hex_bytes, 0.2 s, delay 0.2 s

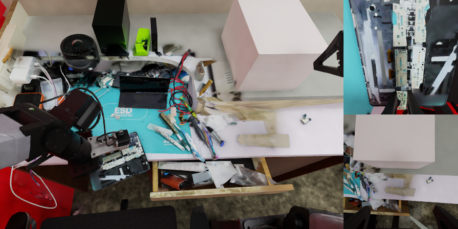R 325 243 247, -5 88 48, 100 1 9, 92. L -177 528 136, 12 99 3, 38 -2 -92, 16. Camera 553, 4 88 47, 100 -5 0

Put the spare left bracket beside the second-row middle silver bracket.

80080080080080080000080080080080A7FB801A9A
